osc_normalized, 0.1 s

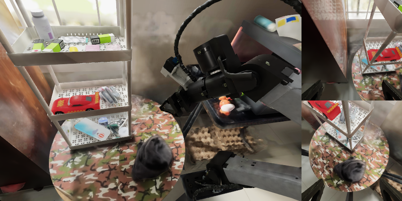R 207 -171 414, 47 43 -77, 67 -75 -2, 88. L 194 350 491, 84 -3 -55, -2 -100 2, 93. Camera -89 -7 745, 66 -22 -72, -21 -97 10

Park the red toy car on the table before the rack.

[0.008, 0.149, -0.060, 0.035, -0.023, 0.092, -0.85, 0.000, 0.000, 0.000, 0.000, 0.000, 0.000, -1.00]
